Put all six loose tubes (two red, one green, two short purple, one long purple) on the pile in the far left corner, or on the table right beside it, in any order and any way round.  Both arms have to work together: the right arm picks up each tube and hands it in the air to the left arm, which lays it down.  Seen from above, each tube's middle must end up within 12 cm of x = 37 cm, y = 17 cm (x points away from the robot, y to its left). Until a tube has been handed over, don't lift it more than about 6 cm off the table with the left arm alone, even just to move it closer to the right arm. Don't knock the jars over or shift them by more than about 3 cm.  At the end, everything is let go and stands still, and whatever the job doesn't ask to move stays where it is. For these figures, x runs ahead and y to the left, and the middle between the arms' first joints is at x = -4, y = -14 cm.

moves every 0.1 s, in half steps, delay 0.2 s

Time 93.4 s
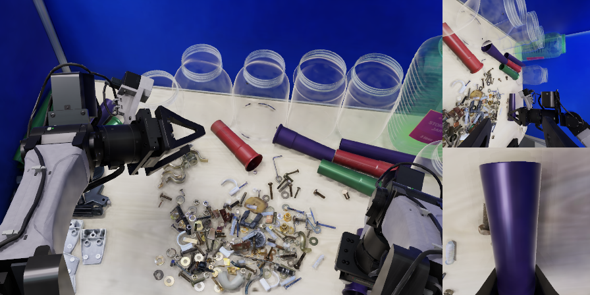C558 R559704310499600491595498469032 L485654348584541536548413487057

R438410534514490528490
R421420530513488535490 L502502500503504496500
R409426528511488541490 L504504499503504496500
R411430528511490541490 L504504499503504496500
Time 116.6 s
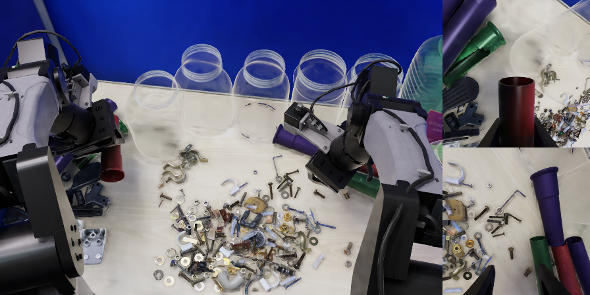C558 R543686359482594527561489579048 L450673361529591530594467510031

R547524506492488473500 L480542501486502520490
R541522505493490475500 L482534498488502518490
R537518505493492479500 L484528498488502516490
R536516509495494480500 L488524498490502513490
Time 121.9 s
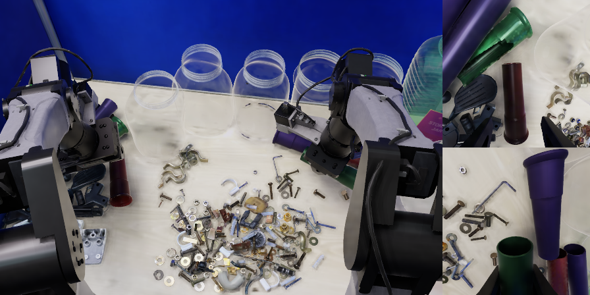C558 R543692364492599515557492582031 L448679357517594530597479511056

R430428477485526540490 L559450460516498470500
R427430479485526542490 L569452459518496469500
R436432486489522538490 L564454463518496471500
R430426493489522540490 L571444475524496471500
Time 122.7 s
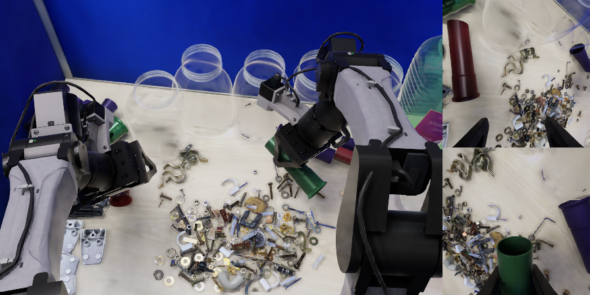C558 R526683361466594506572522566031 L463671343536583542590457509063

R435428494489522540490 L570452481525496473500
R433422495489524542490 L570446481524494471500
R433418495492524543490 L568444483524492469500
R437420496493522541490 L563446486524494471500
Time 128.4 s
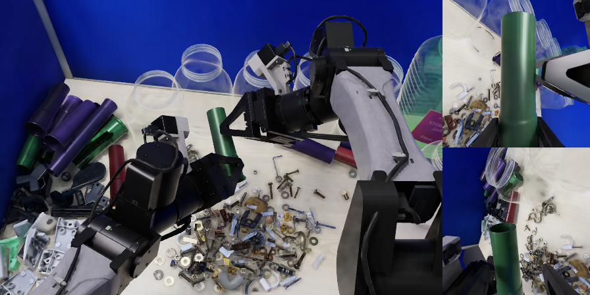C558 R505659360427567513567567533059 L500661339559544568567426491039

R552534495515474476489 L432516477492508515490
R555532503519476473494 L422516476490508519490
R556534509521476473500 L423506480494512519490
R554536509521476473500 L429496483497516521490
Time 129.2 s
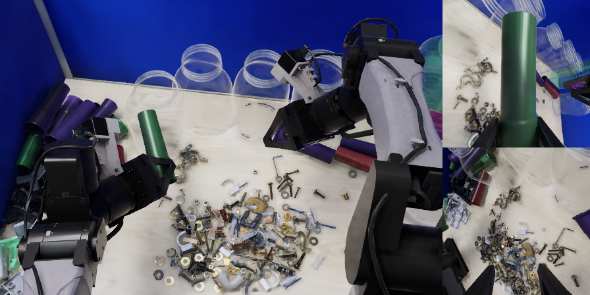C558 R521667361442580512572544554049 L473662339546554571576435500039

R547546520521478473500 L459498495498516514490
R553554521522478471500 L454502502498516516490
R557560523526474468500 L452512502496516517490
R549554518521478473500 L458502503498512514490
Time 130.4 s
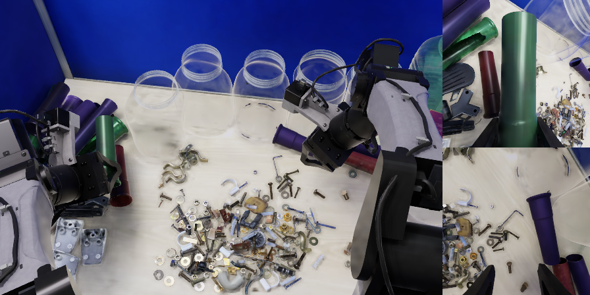C558 R538683366468592522561502579049 L450673344536571561589455499039

R547526520523480475500 L451510514498504516490
R543518521521484477500 L455506514500502514490
R537514519519486479500 L459502513502502514490
R530510516518488482500 L465498511502502512490
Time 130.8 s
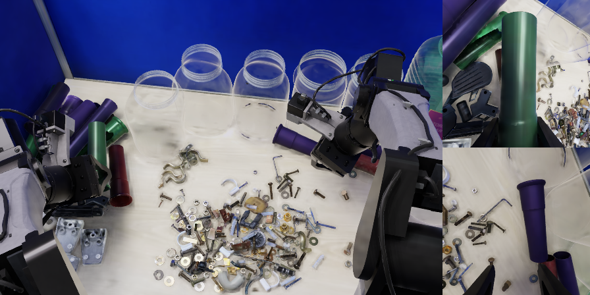C558 R545689368477593528553488584049 L444678345531577556593462500039

R528506514516488484500 L467498510501502510490
R528504514516490484500 L469498510501502508490
R528502514516492484500 L471496510501502508490
R528502511514492484500 L471496510501502508490
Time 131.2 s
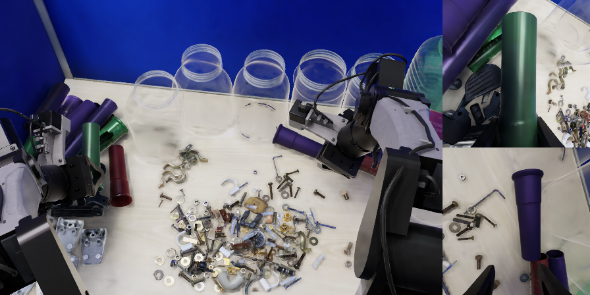C558 R548691369481593532548481586049 L441681346528578555594467499039

R526498511512494486500 L473494510501500506490
R522494511513494490500 L479492509
R517492510511496492500 L483490506
R513494506509498493500 L485488506
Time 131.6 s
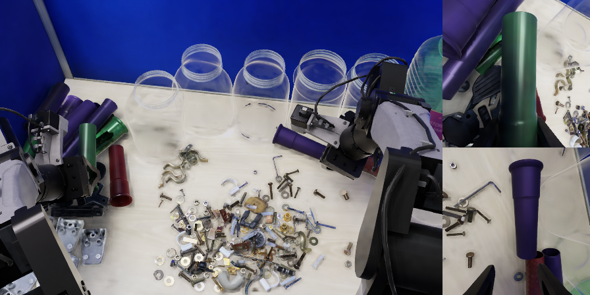C558 R550692370484593534544476587049 L439682347526579555595469499039

R511492505507498493500 L487488506
R511492505507498493500 L486488504
R509490505507498495500 L490490501
R507490505506500497500 L497496496
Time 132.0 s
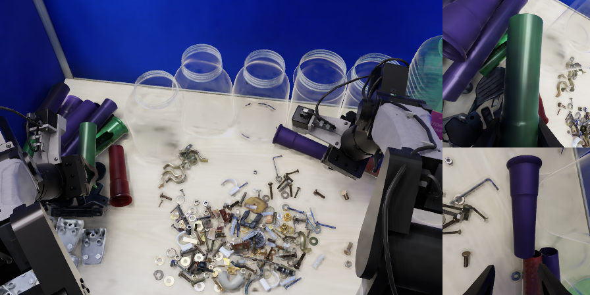C558 R550693370485592535543474587049 L437681348525579556596471499038

R504492503 L505500493
R502496502 L507504493
L507502493
L505502495
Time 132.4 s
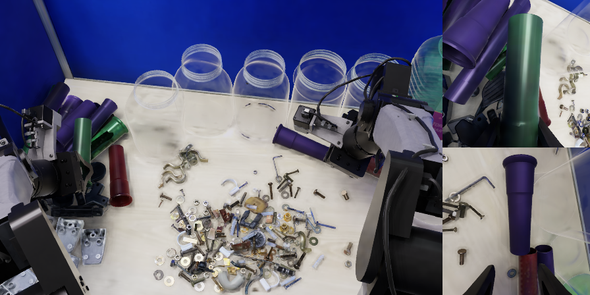C558 R551691371486592537542471586049 L436680349524579556596472499038

L504500497
hold
hold
hold
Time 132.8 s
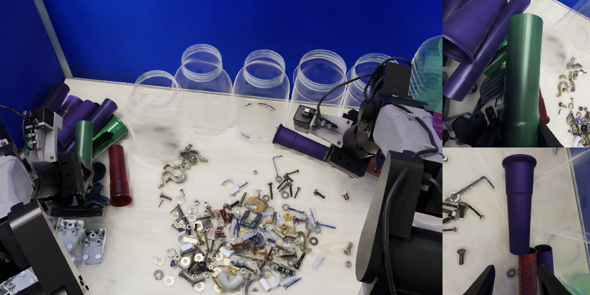C558 R551691371486592537542471586049 L436681348525580555596471499038

R495516507 L503512504500502500490
R492532513 L505524507
R486548520 L505538509496504501490
R483564522 L506546513
R482574518 L506546513
R480574515492502501500 L508542513
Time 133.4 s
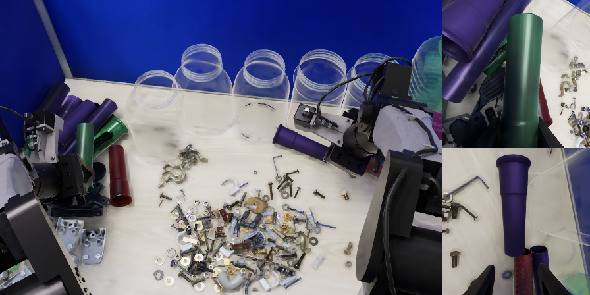C558 R552692373487591540542468585049 L436683348526581553595470500038

R481560513494502501500 L509536509
R483550512 L509532507
R485542506 L508526503
R484540502492500503500 L508522501
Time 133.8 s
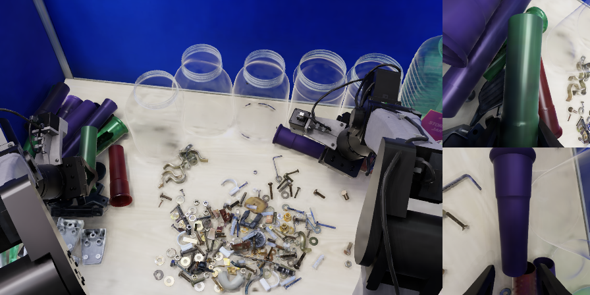C558 R551698375488591540542468585049 L436688350526580553595470499038

R484538498492500503500 L508520499
R483538496492500503500 L508520497
R485536496492500503460 L509520495496500501523
R485536496490500503460 L509520495496500501523
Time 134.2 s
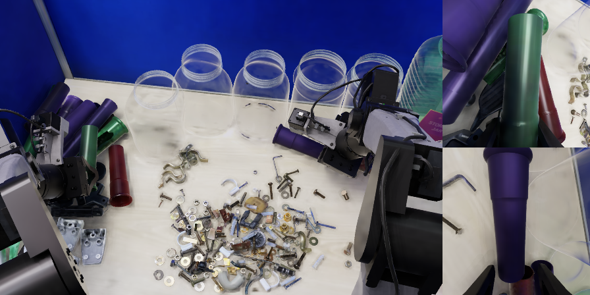C558 R551699376488590541542467585049 L436688351526580554596471498038

R487530496492500503472 L505518495496498501520
R489528491490500503475 L502512498
R489528491490500503475 L498504500
R490528487490500503475
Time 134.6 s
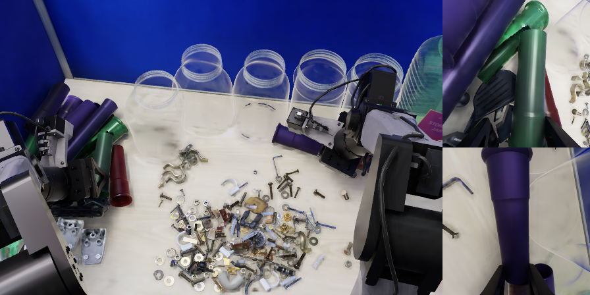C558 R551700377488590542542466584026 L437690350527580553595470497059

R484502472487502510490 L497482490
R478476458482504516490 L498462482502500498500
R458456443478508529490 L512436472503500492500
R440436427473510540490 L526412468508500485500
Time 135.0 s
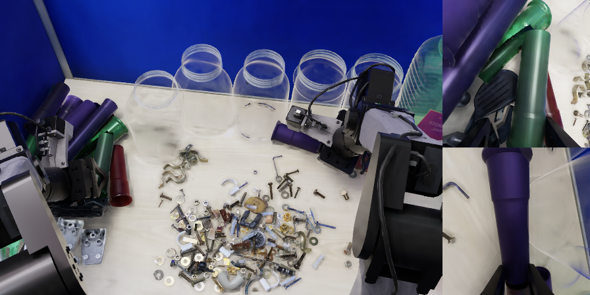C558 R550700378488590543543466584026 L437691350526581553596471498059

R427422421472512548490 L545402472513500478500
R424410427474512550490 L563404476516500470500
R437406452487510542490 L562422480512498470500
R437400462491512541490 L574432482512500466500
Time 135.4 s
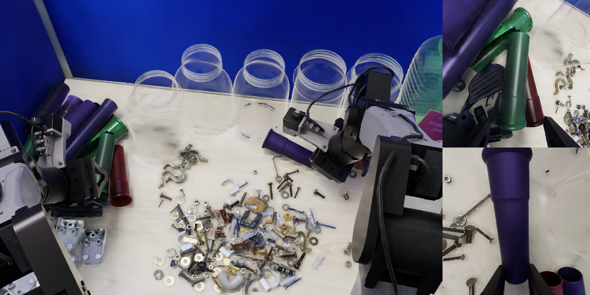C558 R545699371479593531550483585026 L440683347527579555595469498059

R433398468494512543490 L590442480511500460500
R440402474497510539490 L586454481509500462500
R436400472496512543490 L587450485513500462500
R431398469494512545490 L586446493517498461500
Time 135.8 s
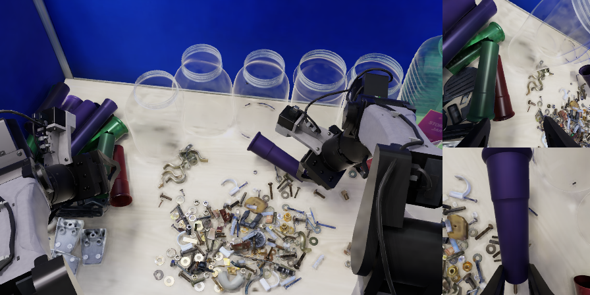C558 R536695362464591521557503582026 L447674345534571561591459498059

R440404472495510541490 L572450499518498467500
R433404466494510543490 L573444503520498465500
R428404461490512546490 L575438506522496465500
R437412464493510539490 L565444506520498469500
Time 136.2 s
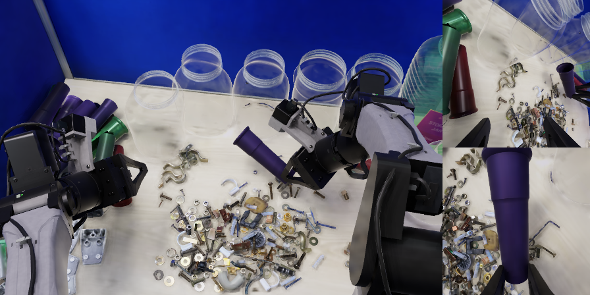C558 R527689358450585517561521577026 L461670342544562565583445497059

R432412456490512544490 L568438507524498469500
R431414453486512546490 L564438510524494467500
R440418457487510542490 L555444507521496473500
R442416461489510540490 L544440510521492475500
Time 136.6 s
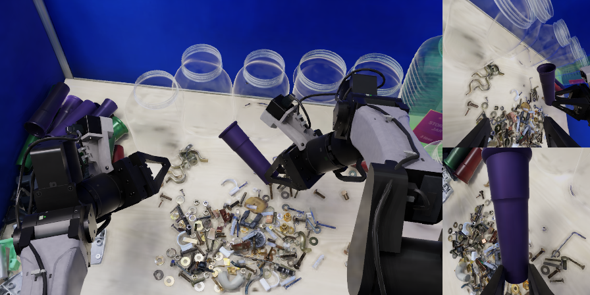C558 R518683354438577514560536571026 L472667342552551568574433493059

R449418464491510539490 L532438514521490477500
R451420464493508537490 L532446510521490479500
R457422467496508535490 L525448509522490481500
R469430476500506528490 L512454513519490487500
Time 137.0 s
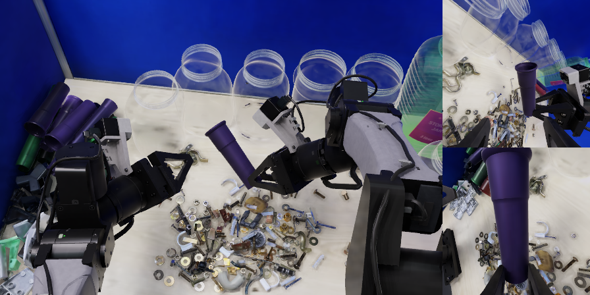C558 R511679349428569511558551564026 L481663341558541571565425490059

R466426474500506530490 L516446512520490485500
R458420475499508536490 L527440509524492481500
R465424476502506532490 L523446505522494485500
R476430487507504525490 L507452507519492489500
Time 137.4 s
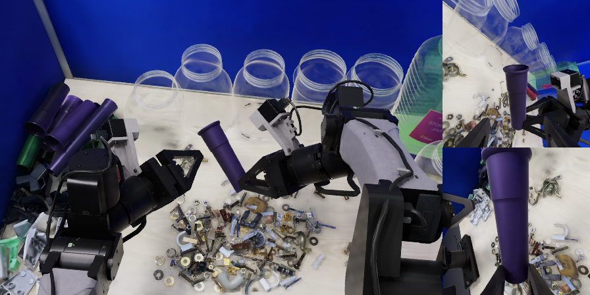C558 R506676345422562509555561557026 L486661341559534573560421489059

R488438498513502519490 L491458511517490494500
R492444499514502514490 L491464509516492496500
R492446499516500512490 L493466507516494498500
R494448499516500512490 L495468507514496498500
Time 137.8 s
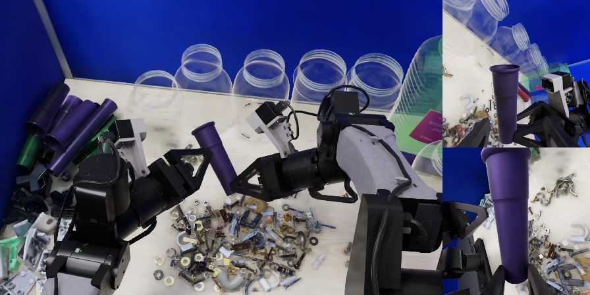C558 R503673343418557508552567553026 L489659341560530574556418488059

R494454499515500510490 L497474504512498498500
R498468498511500509490 L496484503508498499500
R500484500505500505490 L498490502
L500494500
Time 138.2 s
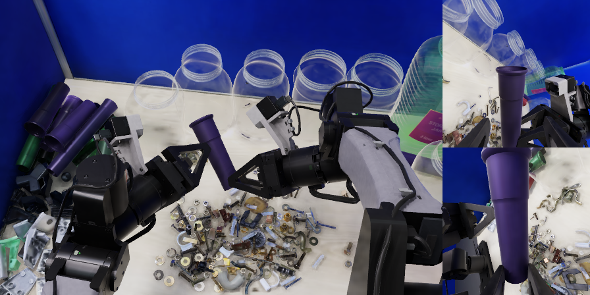C558 R502668343416553511549567556026 L488656341559526577556418485059

hold
R502504500
R502504500
R502504500
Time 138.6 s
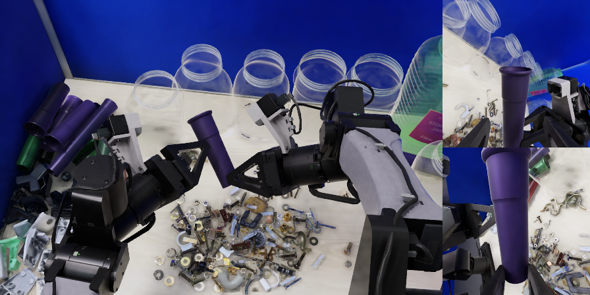C558 R501666343415551511547567557026 L488655342558524578556419483059

R502504500
R502504500
R502504502
R502504502
hold
L506504517501502504500
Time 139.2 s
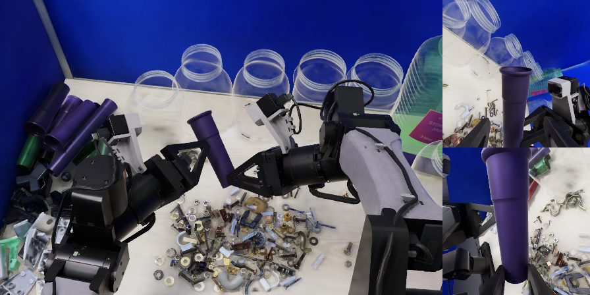C558 R501666343415551511547566558026 L488655342558524578556419483059

L515506534505504505500
L521502552507504507500
L524494559513504508500
L525472553519504506500
R496498497 L525462549523502503500
R491496491 L515464536521500503460
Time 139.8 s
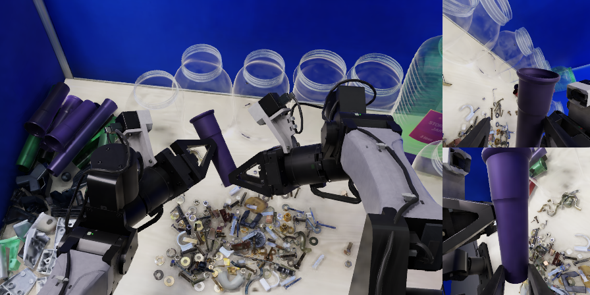C558 R503667344416552513549565558026 L491661347559530575557419487059

R491496491 L509468525517500504460
R491494491 L499478520511496505460
R491494491 L496484519507496505470
R491494491 L496484519508496503470
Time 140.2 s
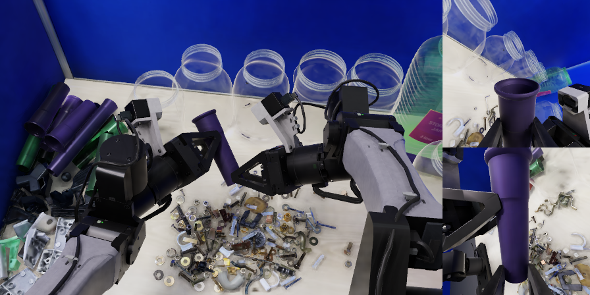C558 R503667344416552513550565557026 L494659350561525575556420481031

R493494493 L496484519506496503470
R493494491498498502530 L496484517506496503490
R492496489498496502530 L496484515506496503490
R492496489498496502525 L496484513506496503490
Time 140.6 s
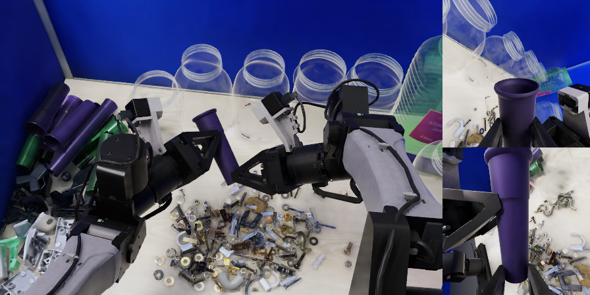C558 R503667345416552514550565557028 L494659351561525575557420481031

R506500503 L501490504
R511502505 L502494500
R509502507
R509502505
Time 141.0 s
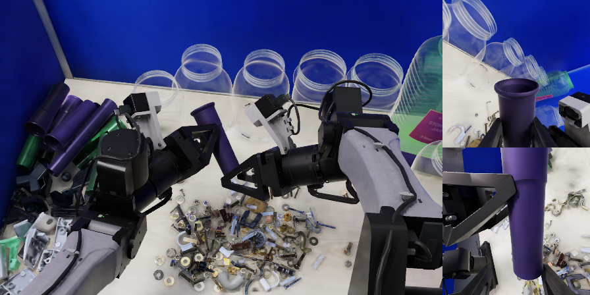C558 R501666343414550510546567558055 L493657353559524577559421480031

R535494504501502492500 L472498489499502504490
R563484504504500487500 L445500481495502509490
R586488513509498477500 L420502478486504518490
R593502518514492466500 L423508470475510523490
R578522510509488464500 L447522467471516522490
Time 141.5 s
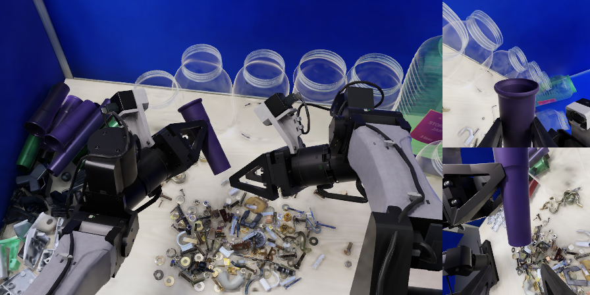C558 R506663343415551512548566558055 L486655354554524581562424481031

R574534508507486461492 L451540466463518523490
R574538512510486454492 L449552468457520526490
R569538517510488456495 L454548474458518522490
R574544523512486452500 L461548477460518519490
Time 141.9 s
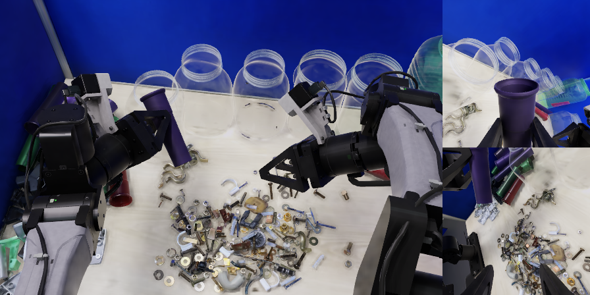C558 R516663345421559514553557563052 L474651355548533581572432486031

R580550528513486448500 L467552476460516515490
R587558535515486442500 L462552485462514515490
R592560538518486437500 L459548491464512517490
R593560546522486435500 L461550495464510519490
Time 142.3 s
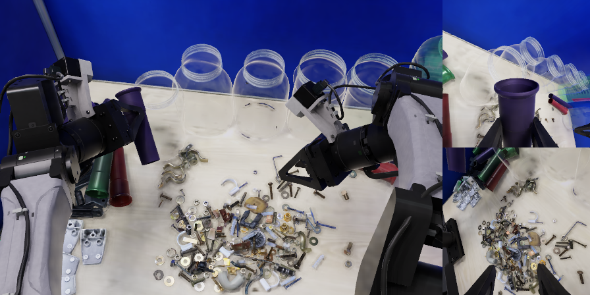C558 R525667347433573514559540570047 L462653358542553574583444493031

R596560556526486434500 L459552497464508519490
R599560560528488434500 L459556497464506521490
R599560562528488434500 L459560497464502521490
R596562558525488432500 L463562495464502521490
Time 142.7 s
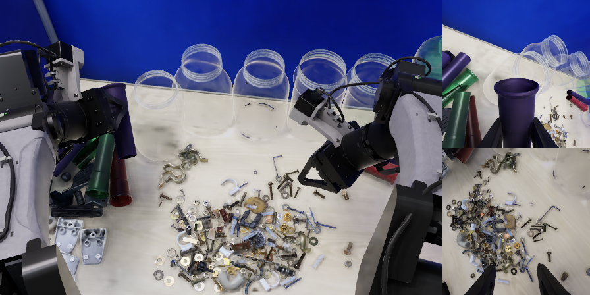C558 R535674350452586516561519577047 L453655363536565567589455495031

R596564554523488432500 L465562495464500521490
R596560554523488432500 L467562492464500521490
R594552554526490434500 L472560489464500519490
R579538550521494447500 L487550481469500512490
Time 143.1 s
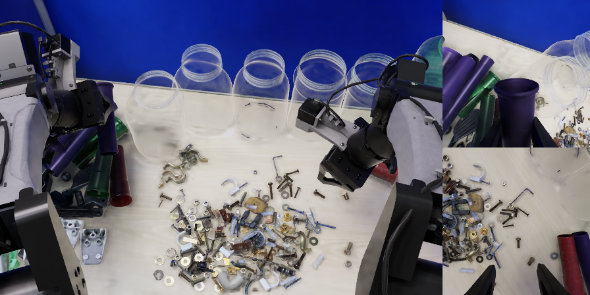C558 R545681355474594522557496582047 L446660369525576560595469499031

R573528549522494451500 L493546477471500508490
R567520548522494453500 L499544474472502506490
R564520542520496455500 L503542477472502506490
R560516541517498459500 L507542475474502503490
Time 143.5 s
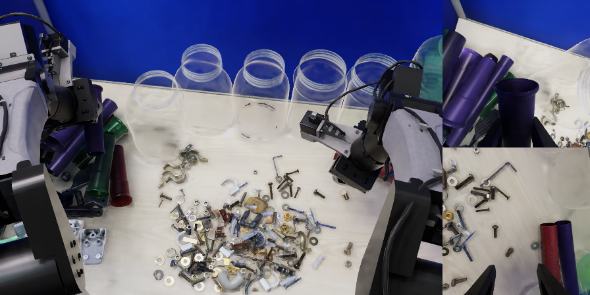C558 R554686358491595528550480584047 L441664371516582554598480502031

R554506541517498463500 L509538473474502501490
R552504540518498465500 L509534473476502499490
R547508534516500468500 L511534474476500499490
R547506532514500468500 L512534472477500497490
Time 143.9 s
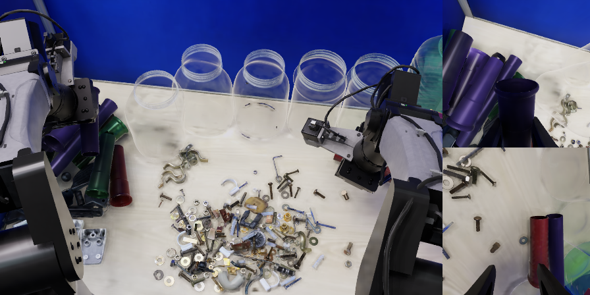C558 R558689361501595533544470585047 L439666373510585551599486503031

R547502534516500468500 L514536470477502497490
R543500533514502472500 L514532470477502495490
R536500528513504476500 L516530470479502495490
R532496526512504480500 L518526469481500492490
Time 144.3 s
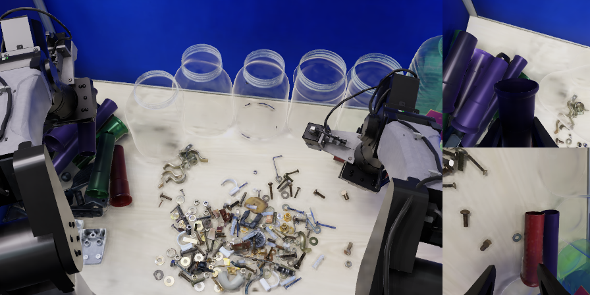C558 R561690362507593535539465585047 L437667373507587549599490503031

R529494524510504483500 L520526467481500490490
R527494523510506483500 L522526467481500490490
R527494523510506483500 L522526467481502490490
R525496521508506485500 L520524471483500490490
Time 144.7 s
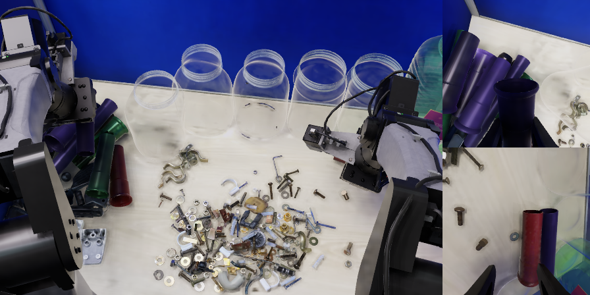C558 R562690363509593537538463585047 L437668373506588548600491503031

R516496516507504489500 L515520476487500492490
R509498511505502493500 L510512485491500493490
R505502505 L509506491495500495490
R500504502 L507504495
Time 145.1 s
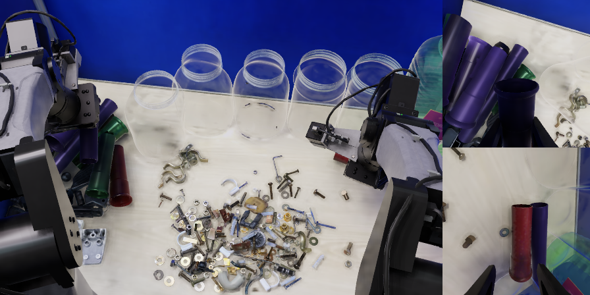C558 R565689365515591540537458583047 L438670371508590542599490503031

L506502499
L504500499
R498504498
R498504498
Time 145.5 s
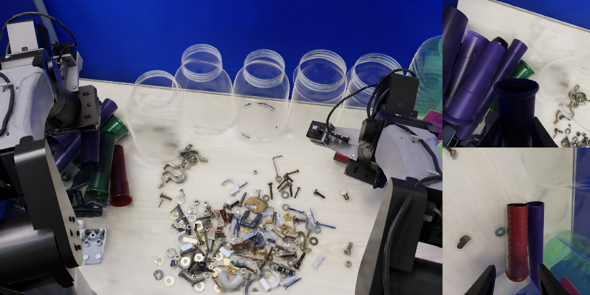C558 R566689366517590541536456582047 L439670370509591541599489503031

R498504498
R498504498
hold
hold
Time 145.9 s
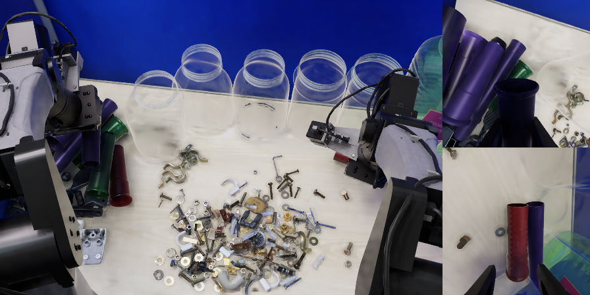C558 R566689366516590541536456582047 L439670370510591541599488503031

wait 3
R501518506498502502500 L493510495507504505490
R500536514 L489516489513506508490
R501550522499502504500 L482514484522510515490
R502552528501504506500 L475492491533516520490
R504542530504504503500 L464474503541516523490
R504532530506504503500 L459472507542516525490
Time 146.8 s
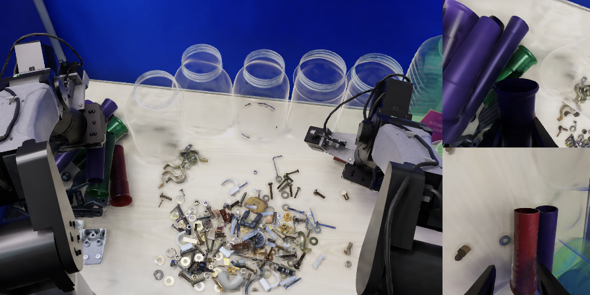C558 R566697366515592537537460584047 L441677365511592539599488501031

R501528520 L461492507538516525490
R497528510 L463512507531516524490
R496520503499502506500 L467528510525512521490
R497512504 L475536511518510518490
